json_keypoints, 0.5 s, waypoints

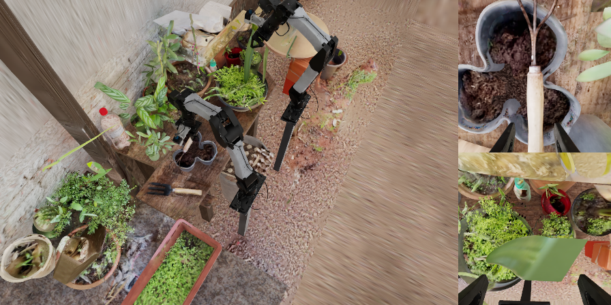R 273 -307 314, 47 3 -88, 2 -100 -2, 95. L 351 202 113, -2 20 -98, 100 6 -1, 42. Camera -176 762 1361, 23 -41 -88, -87 -49 0
{"right": {"points": [216.7, -309.9, 419.9, 271.7, -249.5, 315.0, 274.5, -364.1, 313.1]}, "left": {"points": [353.0, 178.3, 230.5, 381.6, 204.0, 112.7, 319.6, 200.5, 113.3]}}

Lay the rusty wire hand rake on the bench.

{"right": {"points": [216.7, -309.9, 420.0, 271.7, -249.5, 315.0, 274.5, -364.0, 313.1]}, "left": {"points": [349.7, 179.5, 184.0, 378.4, 205.7, 66.2, 316.2, 201.6, 66.7]}}
